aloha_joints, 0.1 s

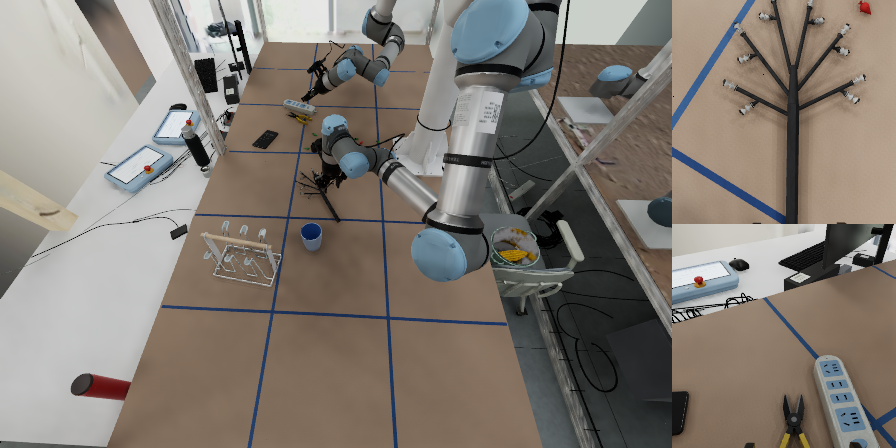R joints 29 -59 102 -101 60 100, 571 -246 161, 66 -38 -65, -50 -87 0, 66. L joints -44 -98 -116 -101 -120 1, 422 353 153, 5 -9 -99, -87 -49 0, 52. Camera 373 1108 1006, 2 -57 -82, -100 -4 0
[-0.775, -1.709, -2.022, -1.760, -2.089, 0.012, 0.60, 0.506, -1.027, 1.784, -1.763, 1.053, 1.738, 0.75]

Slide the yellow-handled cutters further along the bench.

done
